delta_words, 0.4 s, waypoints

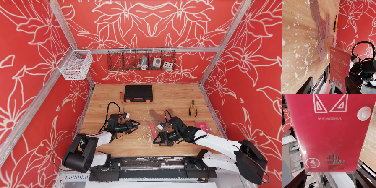R 98 776 232, -82 53 -21, 53 84 6, 80. L -39 788 356, 92 30 26, 29 -95 9, 55. Camera 897, -1 77 64, 100 2 0

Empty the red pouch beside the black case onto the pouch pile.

R right 49 up 5 away 3 tipaway 1 cw 1 tipright 7 close 7 L right 0 tipaway 0 close 1
